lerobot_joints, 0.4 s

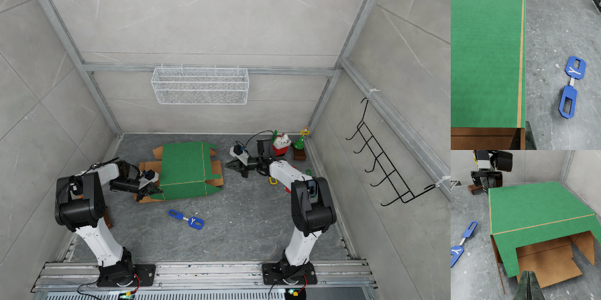R joints 11 103 68 -10 -61 -42, 387 -75 168, 16 92 -35, 99 -17 0, 0. L joints 12 108 65 -61 58 101, 307 225 83, 6 -85 -52, -99 -11 8, 2. Camera -124 -42 876, 65 -2 -76, -1 -100 2
{"right_j1.pos": 11.5, "right_j2.pos": 103.0, "right_j3.pos": 68.2, "right_j4.pos": -10.2, "right_j5.pos": -60.8, "right_j6.pos": -41.8, "right_grip.pos": 0, "left_j1.pos": 12.2, "left_j2.pos": 107.8, "left_j3.pos": 65.1, "left_j4.pos": -60.6, "left_j5.pos": 57.7, "left_j6.pos": 100.7, "left_grip.pos": 3}

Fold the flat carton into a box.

{"right_j1.pos": 11.7, "right_j2.pos": 103.3, "right_j3.pos": 68.2, "right_j4.pos": -10.2, "right_j5.pos": -61.1, "right_j6.pos": -41.8, "right_grip.pos": 0, "left_j1.pos": 12.3, "left_j2.pos": 103.4, "left_j3.pos": 58.0, "left_j4.pos": -51.9, "left_j5.pos": 57.8, "left_j6.pos": 101.6, "left_grip.pos": 0}
